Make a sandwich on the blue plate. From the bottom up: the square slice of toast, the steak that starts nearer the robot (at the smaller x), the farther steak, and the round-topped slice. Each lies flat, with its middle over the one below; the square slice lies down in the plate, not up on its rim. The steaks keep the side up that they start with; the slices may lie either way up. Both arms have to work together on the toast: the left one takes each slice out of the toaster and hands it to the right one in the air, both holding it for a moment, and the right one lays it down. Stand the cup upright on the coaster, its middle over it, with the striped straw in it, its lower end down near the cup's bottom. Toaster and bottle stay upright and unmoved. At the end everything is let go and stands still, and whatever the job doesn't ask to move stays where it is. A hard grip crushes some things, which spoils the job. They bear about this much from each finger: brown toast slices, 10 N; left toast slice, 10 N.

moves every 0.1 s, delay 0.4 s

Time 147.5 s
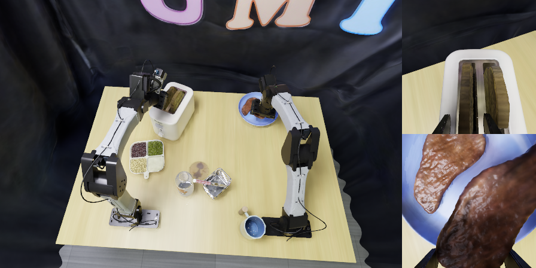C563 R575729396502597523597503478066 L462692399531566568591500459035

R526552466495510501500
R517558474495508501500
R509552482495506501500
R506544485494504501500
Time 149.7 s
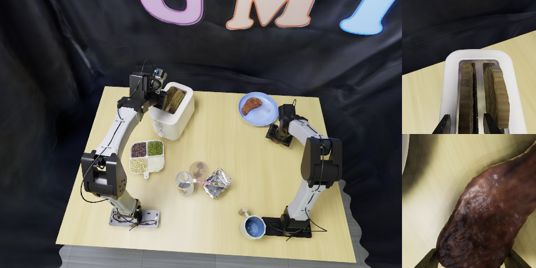C563 R595747372507598520590503456066 L462692399531566568591500459035

R496455511504500500500
R493445523509500499500
R481443541514501497500
R472446552516503496500
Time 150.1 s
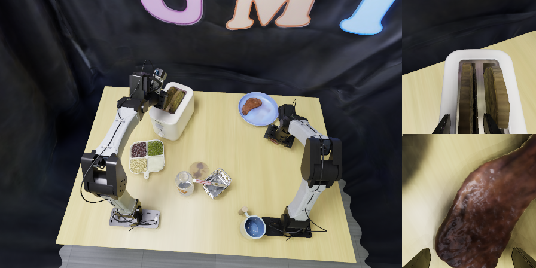C563 R595747370507598517590501456083 L462692399531566568591500459035

R462456564518504494500
R460472567516506492500
R461487567514508491500
R461489568515509491500
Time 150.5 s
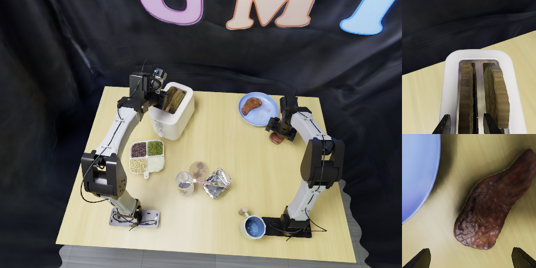C563 R592734377508597521589503455083 L462692399531566568591500459035

R466494562514509492500
R471498556513509492500
R481510540510507494500
R488519528508505495500
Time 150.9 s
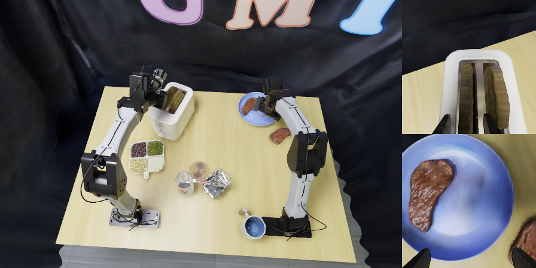C563 R578725401514592537588505453083 L462692399531566568591500459035

R495525514505504496500
R498527508504503497500
R499520501502502497500
R499514495499501497500
